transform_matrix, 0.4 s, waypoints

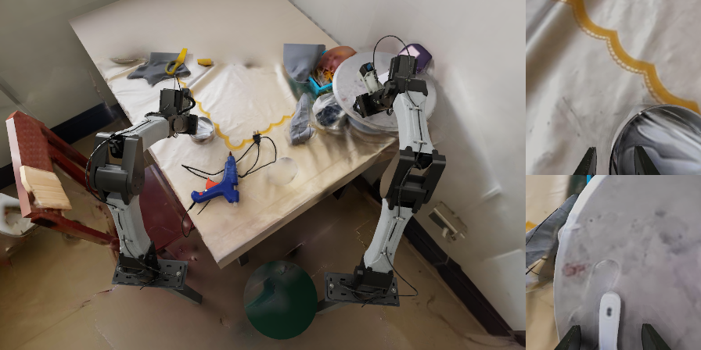R 540 -304 164, 49 27 -83, 48 -88 0, 49. L 508 275 49, 60 -4 -80, -7 -100 0, 31. Camera -143 -31 956, 46 3 -89, 7 -100 0
right matrix: 0.727 0.479 0.492 0.540 0.396 -0.878 0.270 -0.304 0.561 -0.002 -0.828 0.164; gripper: 0.049
left matrix: 0.800 -0.072 0.596 0.508 -0.058 -0.997 -0.043 0.275 0.598 0.000 -0.802 0.049; gripper: 0.031

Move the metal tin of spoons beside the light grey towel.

right matrix: 0.769 0.470 0.433 0.528 0.393 -0.882 0.259 -0.305 0.504 -0.029 -0.863 0.142; gripper: 0.048
left matrix: 0.809 -0.075 0.582 0.505 -0.061 -0.997 -0.044 0.277 0.584 0.000 -0.812 0.041; gripper: 0.030
